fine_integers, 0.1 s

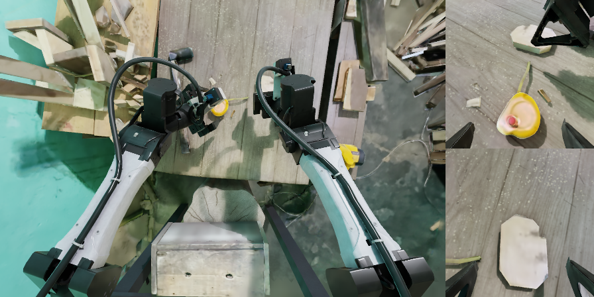R 632 -152 -78, 58 13 -80, 14 -99 -6, 91. L 592 23 -49, 36 -63 -69, -89 -45 -6, 87. Camera 492 -31 500, -5 4 -100, 0 -100 -4
63178,-15231,-7776,-28837,-1824,-9455,9075,59201,2301,-4907,21932,-13775,9868,8710

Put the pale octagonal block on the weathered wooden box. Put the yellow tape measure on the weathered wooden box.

63124,-15227,-7874,-28866,-1792,-9444,9179,58785,1865,-5708,21745,-13836,9648,8714
